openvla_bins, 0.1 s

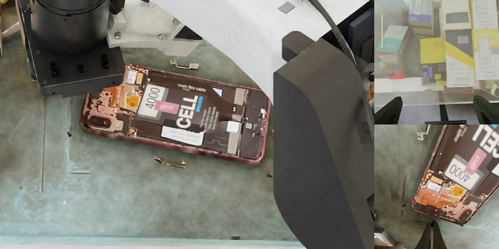R -100 -36 768, -13 45 88, 26 87 -41, 5. L -417 -68 419, -13 -4 99, 99 1 13, 92. Camera 700, 13 -44 -89

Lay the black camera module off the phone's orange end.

128 128 128 128 128 128 0 128 128 128 128 128 128 255
